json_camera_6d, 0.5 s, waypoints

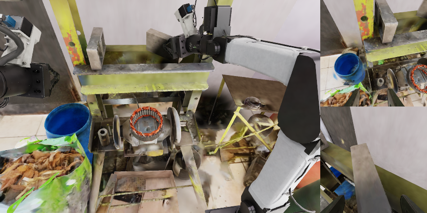R 48 -230 632, -62 -31 73, 77 -45 46, 75. L -268 -72 421, 4 -23 97, 99 10 -1, 38. Camera 1374, 7 -66 -75
{"right": {"position": [0.048, -0.230, 0.632], "rotation": [-0.182, -0.840, -0.510, 0.767, -0.446, 0.461], "gripper": 0.075}, "left": {"position": [-0.268, -0.072, 0.421], "rotation": [0.097, -0.967, -0.237, 0.995, 0.103, -0.015], "gripper": 0.038}}

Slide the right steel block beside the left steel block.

{"right": {"position": [0.028, -0.219, 0.628], "rotation": [-0.180, -0.847, -0.501, 0.738, -0.452, 0.500], "gripper": 0.068}, "left": {"position": [-0.269, -0.072, 0.421], "rotation": [0.096, -0.967, -0.236, 0.995, 0.102, -0.015], "gripper": 0.038}}
